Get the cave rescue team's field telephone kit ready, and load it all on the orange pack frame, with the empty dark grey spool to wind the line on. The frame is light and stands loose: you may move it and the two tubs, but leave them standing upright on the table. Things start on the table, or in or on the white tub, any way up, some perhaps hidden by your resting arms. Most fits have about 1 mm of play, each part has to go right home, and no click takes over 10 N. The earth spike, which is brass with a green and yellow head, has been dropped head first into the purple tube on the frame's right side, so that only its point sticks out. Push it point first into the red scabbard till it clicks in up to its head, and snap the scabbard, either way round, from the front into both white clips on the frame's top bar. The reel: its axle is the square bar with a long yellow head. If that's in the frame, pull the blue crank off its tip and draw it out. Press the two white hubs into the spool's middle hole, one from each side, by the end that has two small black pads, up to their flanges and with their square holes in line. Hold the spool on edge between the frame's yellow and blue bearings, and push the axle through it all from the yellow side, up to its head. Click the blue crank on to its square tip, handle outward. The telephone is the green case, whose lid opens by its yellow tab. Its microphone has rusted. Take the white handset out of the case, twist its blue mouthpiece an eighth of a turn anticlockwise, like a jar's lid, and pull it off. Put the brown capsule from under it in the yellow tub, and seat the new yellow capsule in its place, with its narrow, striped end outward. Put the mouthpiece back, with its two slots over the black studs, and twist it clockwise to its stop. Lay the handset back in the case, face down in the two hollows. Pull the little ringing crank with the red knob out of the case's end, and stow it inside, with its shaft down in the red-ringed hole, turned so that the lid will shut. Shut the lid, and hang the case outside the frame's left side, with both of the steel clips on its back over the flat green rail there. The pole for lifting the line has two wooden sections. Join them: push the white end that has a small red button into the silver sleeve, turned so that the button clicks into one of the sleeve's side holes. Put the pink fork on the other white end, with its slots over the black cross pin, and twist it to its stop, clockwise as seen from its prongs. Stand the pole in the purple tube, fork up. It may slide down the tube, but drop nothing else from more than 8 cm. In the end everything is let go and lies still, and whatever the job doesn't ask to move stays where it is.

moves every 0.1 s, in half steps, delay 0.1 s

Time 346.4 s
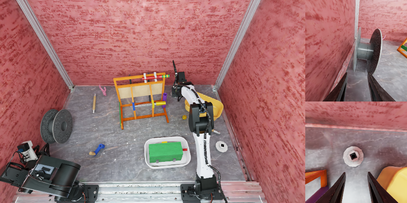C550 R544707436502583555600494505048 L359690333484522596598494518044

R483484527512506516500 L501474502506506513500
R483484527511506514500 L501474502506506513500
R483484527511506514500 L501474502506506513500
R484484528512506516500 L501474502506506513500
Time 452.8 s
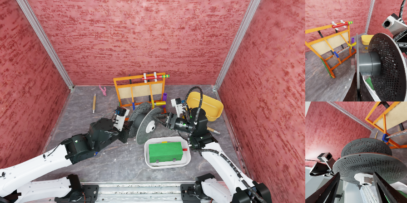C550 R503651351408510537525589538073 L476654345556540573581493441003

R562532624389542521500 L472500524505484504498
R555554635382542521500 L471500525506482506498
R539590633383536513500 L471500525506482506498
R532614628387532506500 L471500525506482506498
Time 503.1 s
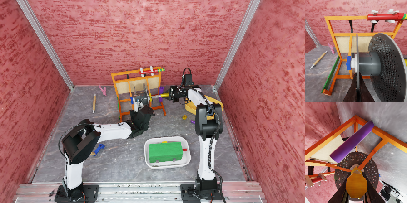C550 R515690418423554533516567428025 L477680394479521595598500522003

R502502503
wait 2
R493500500
R482500497
R471500494
R465500493
R465500493
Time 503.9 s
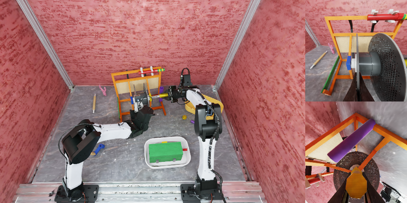C550 R512690417423554533516568428025 L477680394479521595598500522003

R468502494
R471502494
R469502495
R476504496
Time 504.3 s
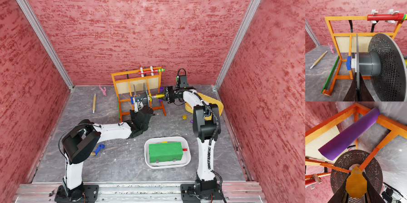C550 R507690416423554534516568428025 L477680394479521595598500522003

R477502497
R482502497
R482502497
R487502498
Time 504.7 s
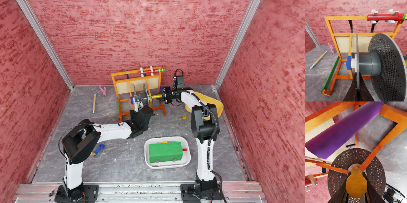C550 R503690415423554533516567428025 L477680394479521595598500522003

R487502498
R487502498
R482502497
R480504498
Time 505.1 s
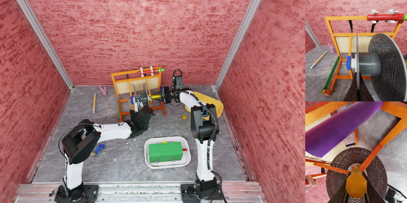C550 R502690414423554533516567428025 L477680394479521595598500522003

R487502498
R493504500
R496504500
R496504500
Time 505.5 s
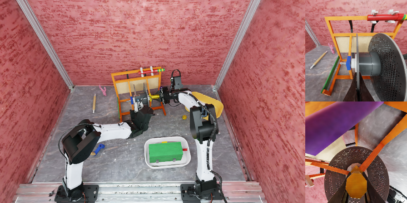C550 R500690414423554534516568428025 L477680394479521595598500522003

R496504500
R496504500
R496504500
R496504500
R496504500
R496504500
R496502500
R496502500
hold
R498502501503500501514 L500502500500500500528
R498502501503500501510 L500502500500500500528
R498502501503500501507 L498504501498500501519
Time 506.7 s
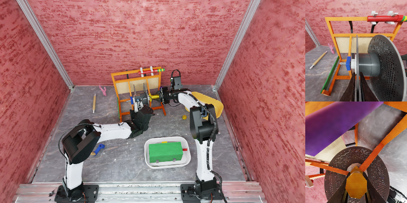C550 R499690414423554534516568428030 L477679395479520596598498522020

R509500504 L496510498496500505500
R515502505 L496514498494500509500
R515506502 L497516495494500509500
R515508502 L495518496492500510500
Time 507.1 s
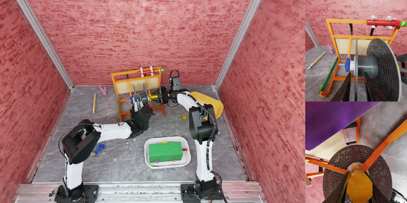C550 R497689414422553534517570430034 L477678395479519596598495522029

R515508502 L495518496492500510500
R515508502494502499500 L500512474492500510500
R515508502494502499500 L506508452492500510500
R515508502494502499500 L509502434492500510500
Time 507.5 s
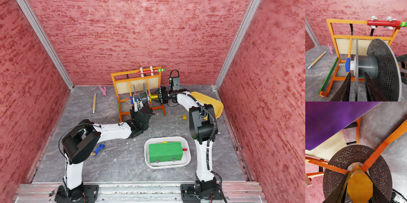C550 R497689414422553534517570430034 L478678394479518596597495522029

R515508502494502499500 L507500420492500510500
R515508502494502499500 L500480427497498502517
R514508501494502499500 L496462439502496492517
R510506501 L493424455510494475509
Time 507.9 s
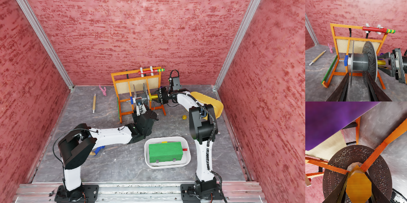C550 R498690414422553534517569430034 L482671385482516597597488520041

R508502502 L493394462519492462500
R508502505 L490370464524492450500
R508500505 L490354464527494444500
R508500505 L482350459526496439500
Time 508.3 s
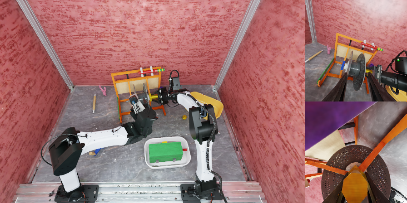C550 R498690413423554533517568429034 L483653379481508598590462520046

R508500505 L477352455527496437500
R508500505 L470360451525498438500
R508500505 L466366448525498438500
R508500505 L456374447522500437500
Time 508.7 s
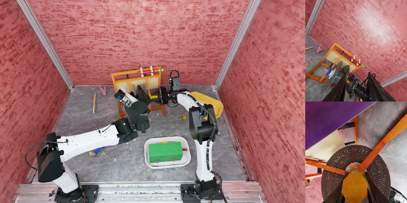C550 R498690413423554533517568429034 L479626373479497598567427512046

R508500505 L450376446522500437500
R508500505 L444386447521502443500
R506498506 L442396451518504449500
R502500503 L451432481508508490500
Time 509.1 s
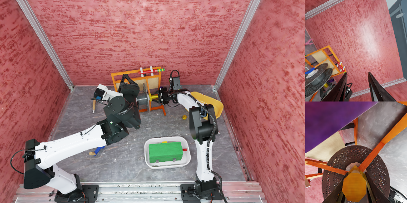C550 R499690413423554533517568429034 L469603364474491596533405500046

L462460507500510526500
R497504499 L492526547484514578500
L520578579469520618500
L541634594454528643500
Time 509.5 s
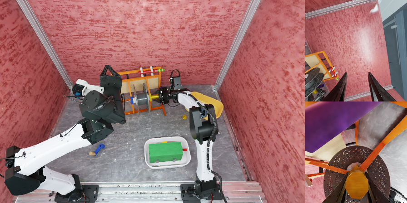C550 R499690414423554534517568429034 L457593363473487595530405496046

L552676597441534653500
L542700584432538650500
L527708570429540640500
L508714551426542628500
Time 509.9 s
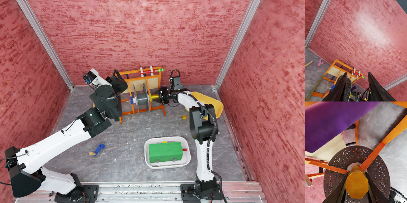C550 R499690414423554534517568429034 L457610377485496599579439510046

L494720536422542618500
L479722515419544606500
L468720498418544595500
L458720477414544586500
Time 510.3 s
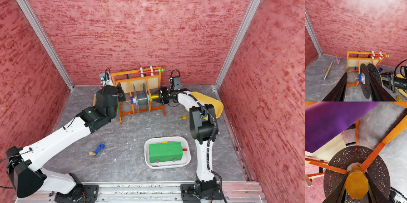C550 R499690414423554534517568429034 L453635384494523597599488509046

L450716460413546577500
L442710439411546566500
L437706424410546560500
R498504501 L435694401406546550500
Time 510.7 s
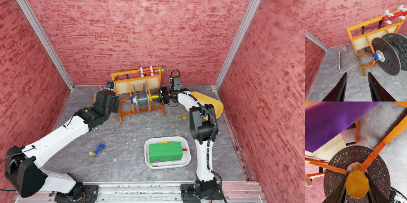C550 R499690414423554534517568429034 L444661383496553585597521492046

L433682384406548541500
R500504500 L434670365403546529500
R500506500 L434662346400546521500
R499508498 L442644329401544511500
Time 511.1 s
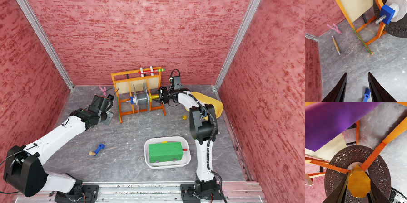C550 R499689414423553534517569429034 L433683372496580560589530466046

R500508500 L451628317401542502500
R500508500 L465600324411538496500
R500508500 L474578335419532491500
R500508500 L488554369438524491500
